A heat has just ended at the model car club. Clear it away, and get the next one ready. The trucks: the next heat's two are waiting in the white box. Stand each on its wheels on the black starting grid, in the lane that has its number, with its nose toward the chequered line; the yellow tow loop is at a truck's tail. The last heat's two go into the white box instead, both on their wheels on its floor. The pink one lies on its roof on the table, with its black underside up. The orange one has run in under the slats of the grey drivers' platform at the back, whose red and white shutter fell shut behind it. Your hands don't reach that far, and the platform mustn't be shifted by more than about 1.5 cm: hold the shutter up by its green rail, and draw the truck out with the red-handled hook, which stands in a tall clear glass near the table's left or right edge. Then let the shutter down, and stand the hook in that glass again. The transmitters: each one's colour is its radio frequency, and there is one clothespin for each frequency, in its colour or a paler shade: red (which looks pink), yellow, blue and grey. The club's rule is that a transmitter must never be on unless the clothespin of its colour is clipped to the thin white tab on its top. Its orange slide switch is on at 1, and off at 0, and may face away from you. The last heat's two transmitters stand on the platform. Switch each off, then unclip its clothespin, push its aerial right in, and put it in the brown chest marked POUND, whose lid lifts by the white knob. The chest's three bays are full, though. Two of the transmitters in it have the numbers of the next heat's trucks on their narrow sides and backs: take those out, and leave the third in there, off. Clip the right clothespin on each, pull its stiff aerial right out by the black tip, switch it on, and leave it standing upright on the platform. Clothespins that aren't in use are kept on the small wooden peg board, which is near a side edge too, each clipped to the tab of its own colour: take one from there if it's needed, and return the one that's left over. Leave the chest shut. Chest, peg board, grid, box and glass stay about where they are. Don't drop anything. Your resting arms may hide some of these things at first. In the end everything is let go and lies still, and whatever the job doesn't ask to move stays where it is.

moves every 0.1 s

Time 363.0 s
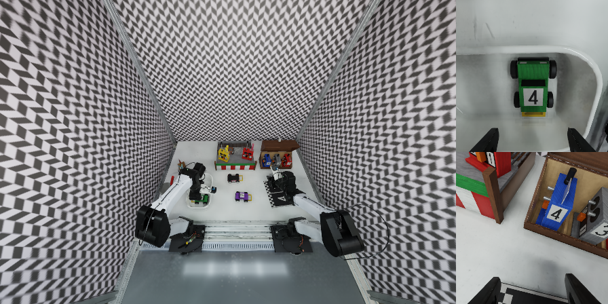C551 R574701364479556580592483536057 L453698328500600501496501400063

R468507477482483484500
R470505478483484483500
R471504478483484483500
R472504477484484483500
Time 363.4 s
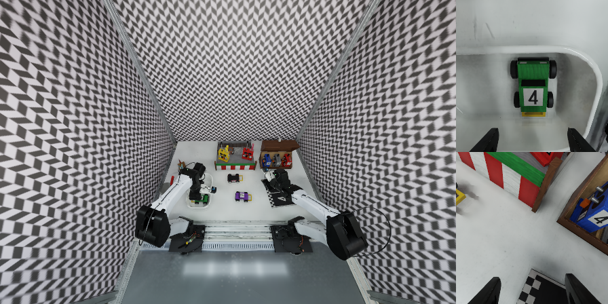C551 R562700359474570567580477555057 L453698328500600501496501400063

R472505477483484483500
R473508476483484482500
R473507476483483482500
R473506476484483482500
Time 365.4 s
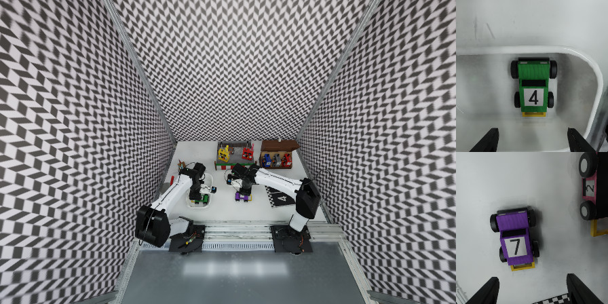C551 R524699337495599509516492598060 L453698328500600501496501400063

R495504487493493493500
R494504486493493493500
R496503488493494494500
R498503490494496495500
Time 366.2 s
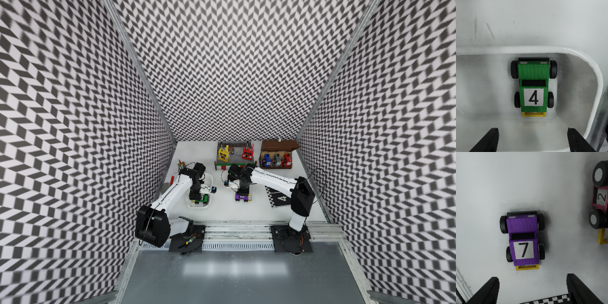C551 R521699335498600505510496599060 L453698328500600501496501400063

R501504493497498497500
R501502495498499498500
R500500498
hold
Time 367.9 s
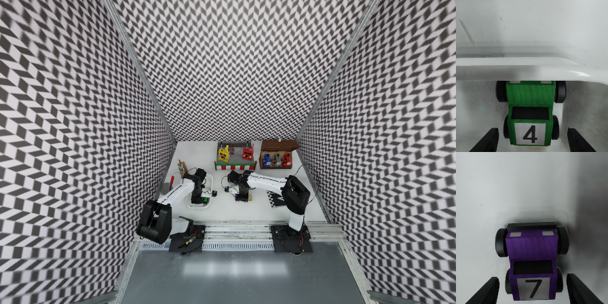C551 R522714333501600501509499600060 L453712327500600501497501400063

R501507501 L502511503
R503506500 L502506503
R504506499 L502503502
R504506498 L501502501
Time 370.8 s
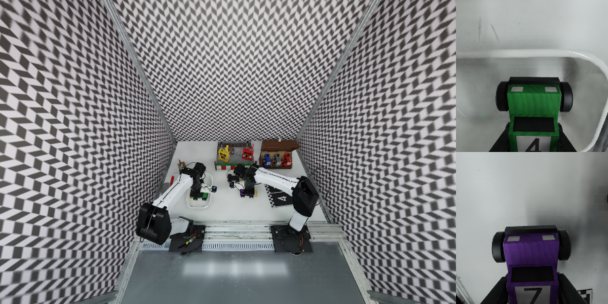C551 R531704336502600500507500600042 L454699330501600501497501400038

R536487511501494501490 L504464493500501500490
R540487512501494501490 L508466495501502500490
R540485515503493502490 L519470498502505500490
R537484516503492502490 L526476499502507499490
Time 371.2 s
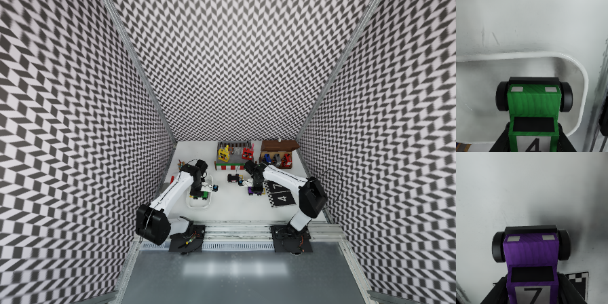C551 R545703339503600498505501600042 L457692328500600499491499400038

R537486515503492502490 L531481499502508499490
R537487516503492502490 L535485500502508499490
R537488515503492501490 L541486502503509499490
R537487515503491501490 L545487503504510498490
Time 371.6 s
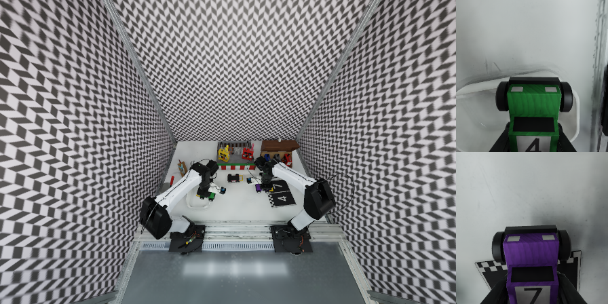C551 R559703344502600498501502600042 L469690327499600497478497403038

R524487511503492501490 L533488504504506498490
R525488510503493501490 L533489505504505497490
R528488511503493501490 L537490506505507497490
R536488513502493501490 L546492506505510497490
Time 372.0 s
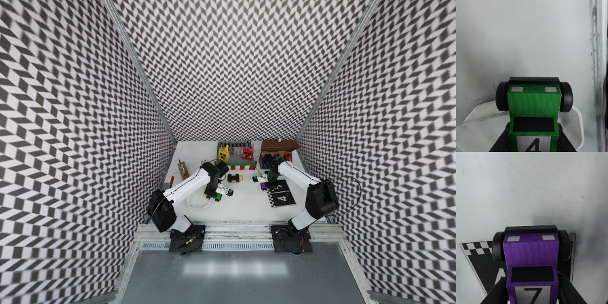C551 R568703347502600498497502600042 L480690326497600497468496405038

R528487511503494501490 L537492506505508496490
R525487510503493501490 L537494508505507496490
R524487511503492501490 L540495508505507495490
R531487513503493501490 L549497508505510495490
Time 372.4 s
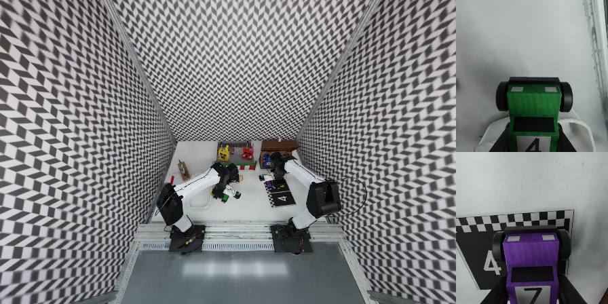C551 R578703350502600498493502600042 L490692326496600497458495409038

R525487512503495500490 L540496507505508495490
R516489511503495500490 L539497507505508494490
R510492511503494500490 L541499507505509494490
R512494512503496500490 L549502506504511494490
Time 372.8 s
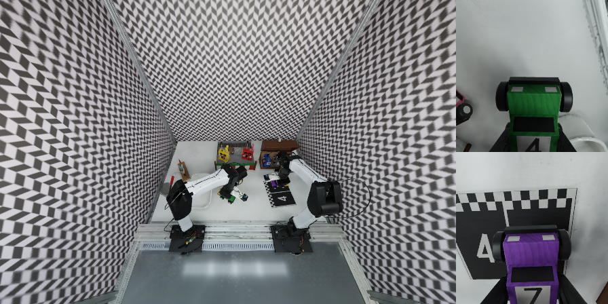C551 R585703351502600498490502599042 L501695326496600497450495413038

R510494512503497500490 L541500506504509494490
R506502511503498500490 L538500507504509494490
R503507510503498500490 L535499507504509494490
R503511509 L538500506504510494490
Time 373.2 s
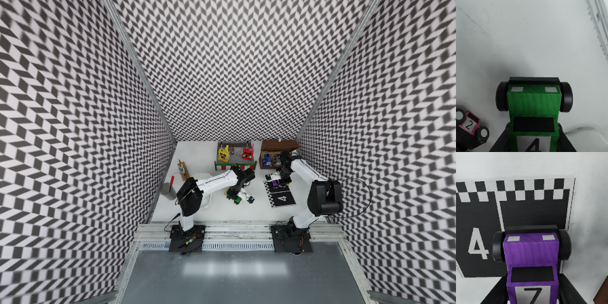C551 R587704352501600500488501599042 L510699326496600497443496418038

R502510507 L534500505504509494490
R501505507 L525501505504506495490
R501499507 L519500505504504494490
R500497506 L516501506504503494490
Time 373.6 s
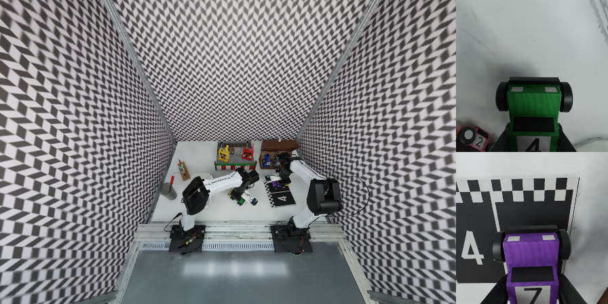C551 R587707353501600500487500599042 L515703326497600498439497421038

R500497505 L515501505504503495490
R500497504 L512503504503503496490
R501496504 L510505502502503497490
R501496503 L509505502502503497490
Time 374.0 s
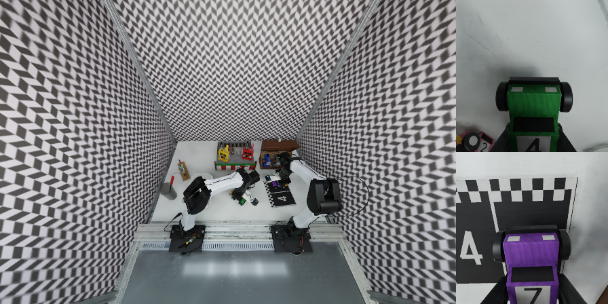C551 R588707353501600500487500599042 L517705327498600499439498421038

R500496503 L510504503502503497490
R500496503 L510501502502503497490
R500496503 L509499502503503497490
R500497503 L508496502503503497490
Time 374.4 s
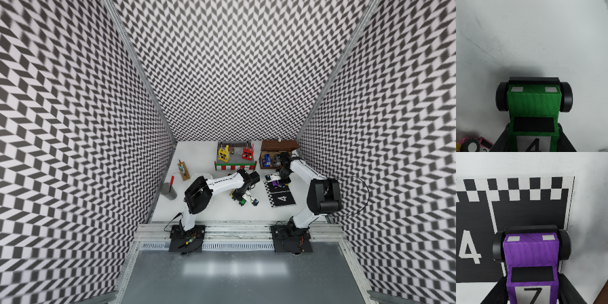C551 R588707354501600501487499599042 L518707327498600499438498422038

L507495502502502497490
L506495502502502497490
L506495502502502497490
L506495502502502497490
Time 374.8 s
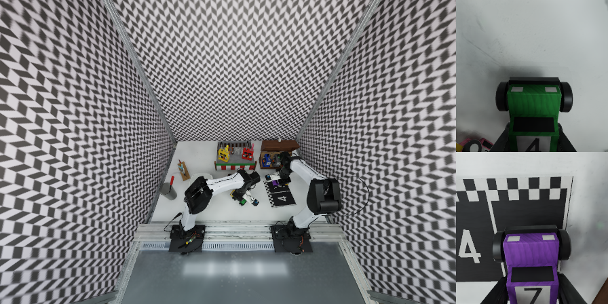C551 R588706354501600501487499599042 L518707327499600499437499422038

L505495502502501497490
L504495502
L502495502
L501495501
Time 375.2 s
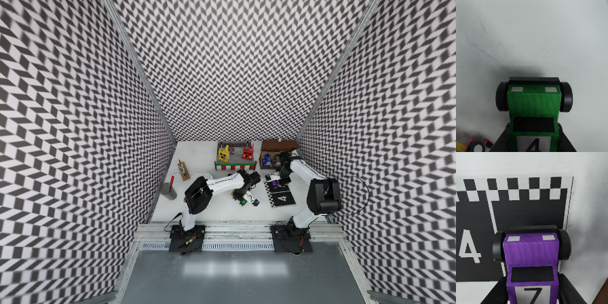C551 R588706354501600501487499599042 L519707327500600500436500423038

L501495501
L501495501
L501495500
L500496500
L500497500
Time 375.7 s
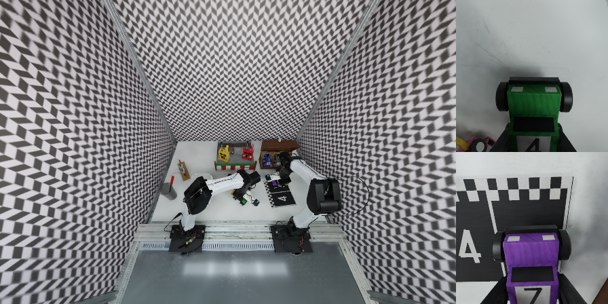C551 R588706354501600501487499599042 L519706327501600501436501423038

hold
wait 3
R500502500 L500505500
R500505499500500499490 L500509500500500501490
R500510499500501498490 L500515499500500502490
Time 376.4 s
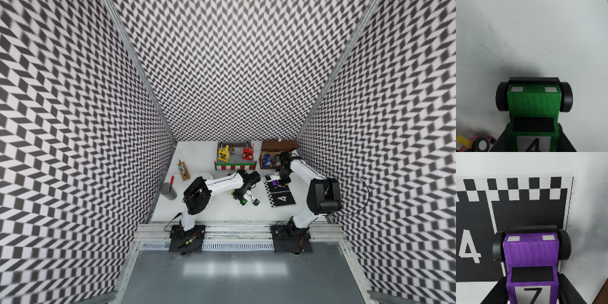C551 R588707354501600501487499599042 L520706328502600502436503423038

R500515498500501497490 L499522499500500503490
R500519497500501496490 L498525498500500503490
R500521494500501496490 L498527499499500504490
R499520495500501496490 L499526499499500504490
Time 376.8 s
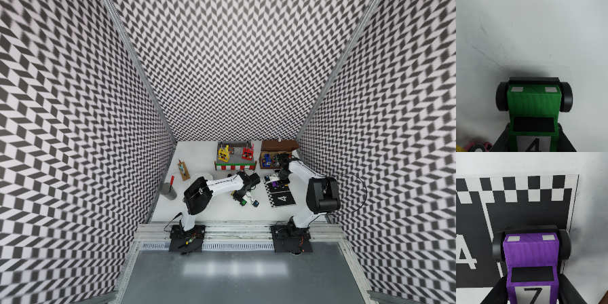C551 R588711354504600501488499599042 L520710327502600503436503423038

R500517497501501497490 L500525500499499503490
R500516498 L498521499499499503490
R500515498 L497517499499499503490
R500512497 L498514499498499503490
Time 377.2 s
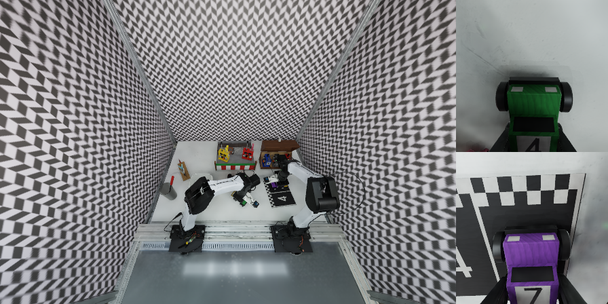C551 R588714354505600502489498599042 L520712327502600503436504423038

R500509497 L498513499498499503490
R500507496 L497513498498499504490
R499506495 L497513498498499504490
R499505495 L497511499498499503527
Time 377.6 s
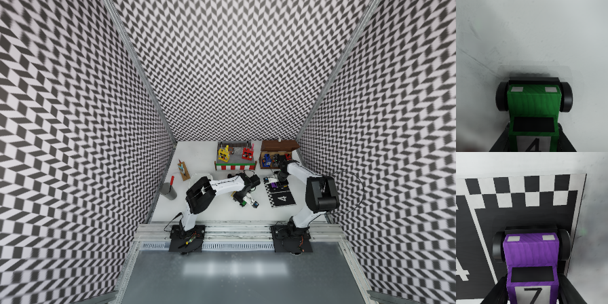C551 R587715354505600503489498599042 L520714327500600502436501423038

R500505496 L498506499499499502527
R501504496 L499502500500500500524
R502504496
R502505496 L499502500
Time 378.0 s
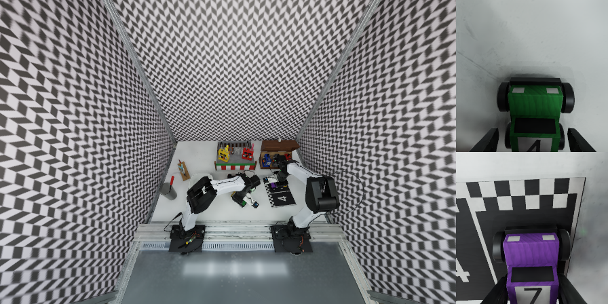C551 R587715354505600503489498599042 L520715327500600502436501423063

R502505496 L498501499
R502504496498501499523 L498501499
R502505496498500499523
R501504496498500499522
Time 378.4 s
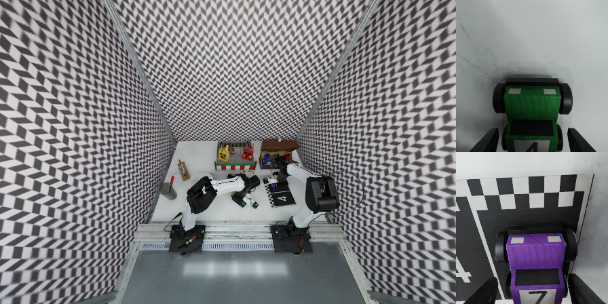C551 R588716353507600502489499599063 L519716327499600502436501423063

hold
R499498502
R499498502
R499498502 L500484500
R499498502 L500469500
R499498502 L500464500
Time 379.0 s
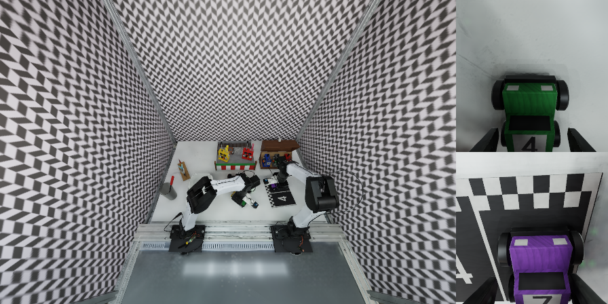C551 R588716353507600501489500599064 L519713327498600501436500423063

R499481502 L499455502500498498500
R499464502 L493452501500496497500
R498456501 L482456502498490494500
R497456497 L474461504497485490500
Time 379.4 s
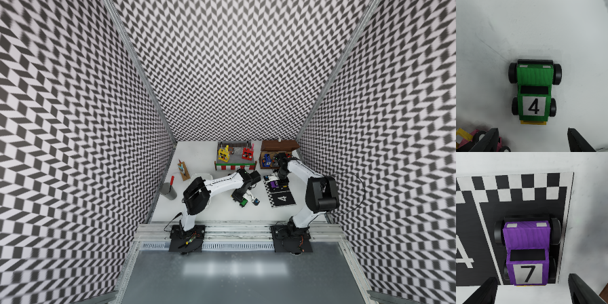C551 R587708356507600502489499599064 L518702328502600502439503421063

R491466493500501501500 L467469506496481487500
R486475492 L464477505495479486500
R474485495499502502500 L472482504495480485500
R464489500500503502500 L480483505496482484500
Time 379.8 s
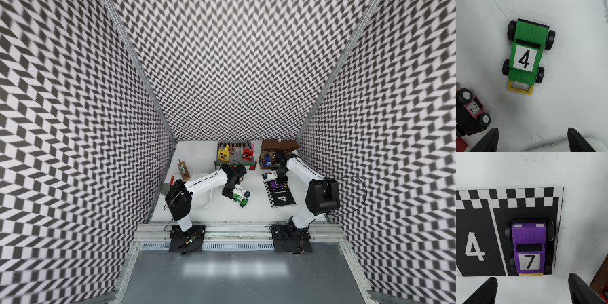C551 R582702355507600502488499599064 L504696330512599500457506410063

R463493503501504503500 L488484505497485485500
R461498504500505503507 L490485505497486486500
R461501504499506503507 L490485505497486486500
R458500506499506504500 L487485505497486486500
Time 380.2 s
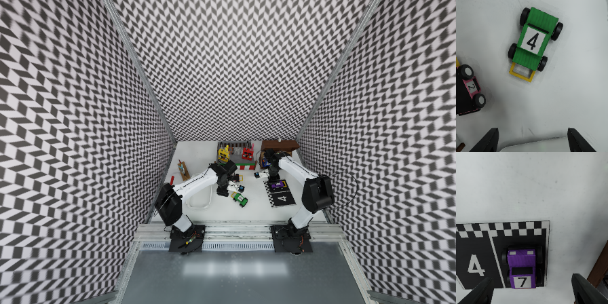C551 R569701357506600503488498599070 L498693332522598501473507404063

R455499506500506504500 L486484505498486486500
R455499506500506504500 L486483505498486485500
R456499505500506504500 L487483505498486485500
R456499506499506504506 L487483506498486485500
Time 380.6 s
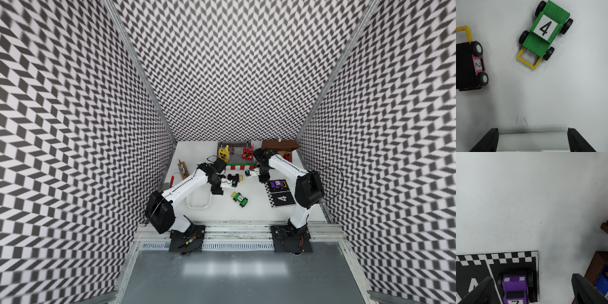C551 R554701360504600504490497599071 L490690334532595503489507401063

R456499506499506504506 L487483506498487486500
R456499506499506504500 L488484506498487486500
R456500504499506504500 L487484506498487485500
R456500504499505504500 L486484505498487485500
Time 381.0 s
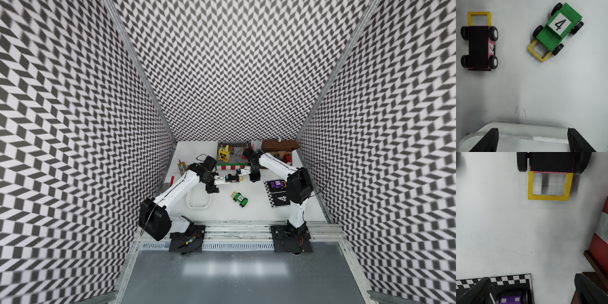C551 R540702362502600505493495600075 L484687336540591507505506400063

R456500504499505504500 L487483506498487485500
R456500505499505504506 L487482506499488485500
R457500505498505503506 L487482505499488485500
R460500504498505503500 L488484504499489486500
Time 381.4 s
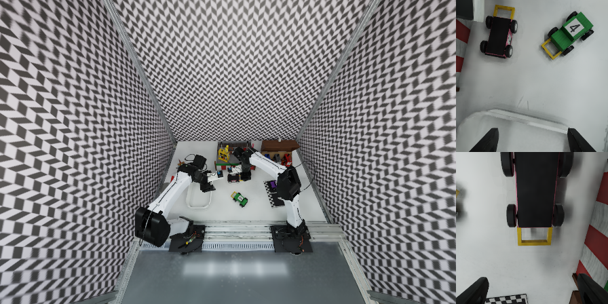C551 R525702365499600506495494600080 L477684339548587513521503402063

R472500501498504502500 L494486502499492489500
R478501499498504502500 L501489499499496491500
R482500499498504502500 L504492498499499494500
R480500501498503502500 L505494497499500495500
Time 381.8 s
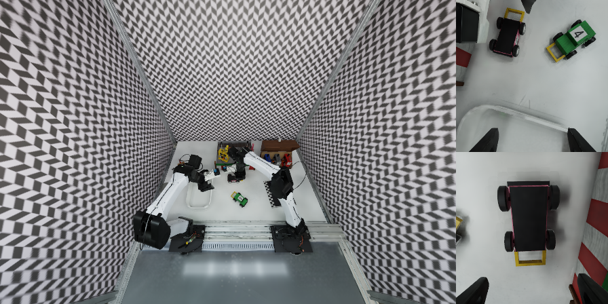C551 R517702366498600506498494600080 L475682340551584515526502404063

R481501501498502502500 L504494498500500495500
R484502499498502502500 L504494498500500496500
R488502498498502501500 L504494498500500496500
R490501499498502501500 L503494499500500497500
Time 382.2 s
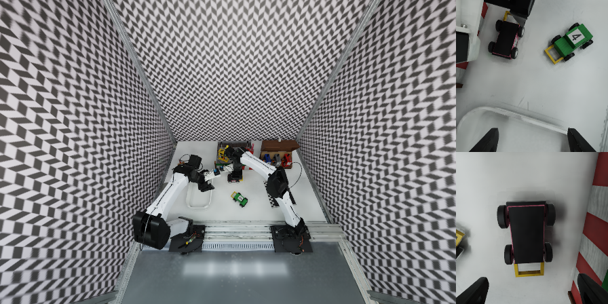C551 R512702367498600506499494600080 L476681339553583515526501403063

R489500500 L502496499
R489501500 L501497500
R490501499 L500498500
R493502499
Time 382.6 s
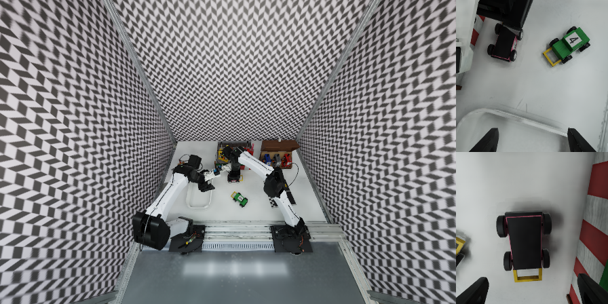C551 R509702368498600506500494600080 L476681339555582515526500403063

R496502498
R498502498
R498501499
R497501499
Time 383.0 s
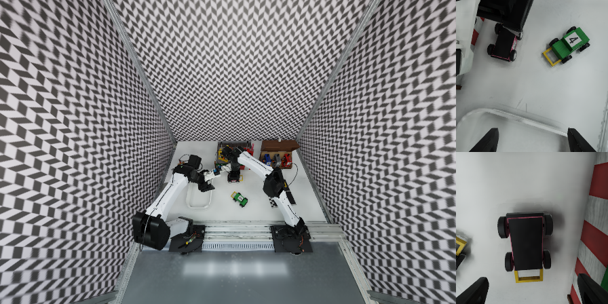C551 R509702367498600506500494600080 L476681339555582515526500403063

R497501500
R497501500
R498501500
hold
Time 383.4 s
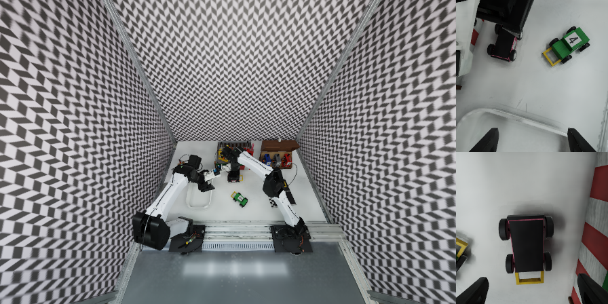C551 R509702367497600505500495600080 L476681339555582515526500403063

hold
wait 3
R501508500499500500500
R501516499498500499500
R502527498497500498500
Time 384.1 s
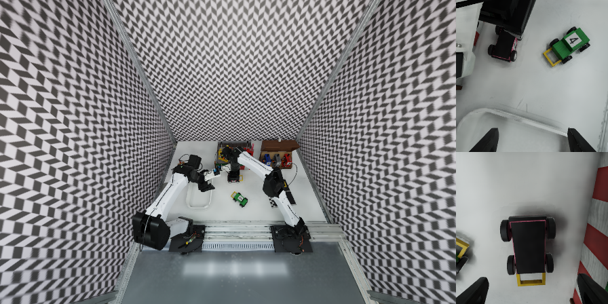C551 R509703367497600504500496600080 L476681339555582515526500403063

R504537497496500496500
R503536498497500497500
R502531500
R500523501
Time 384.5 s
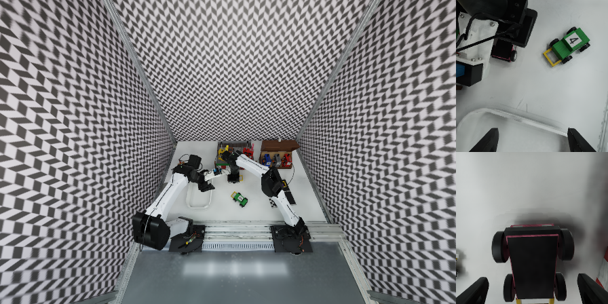C551 R509713366500600500500500600080 L476680339555582515526500403063

R500519502
R500513502
R501509501
R501506500
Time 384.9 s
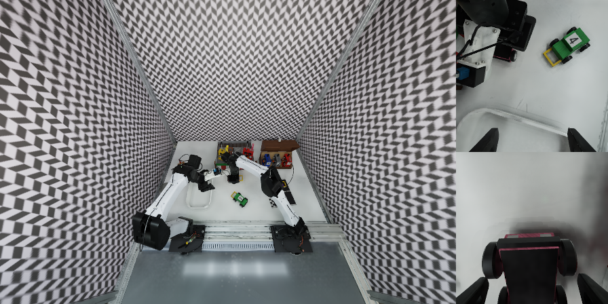C551 R509716367499600502500498600080 L476680339555582515526500403063

R502505499
R503505498
R503505498
R503504498499500499460
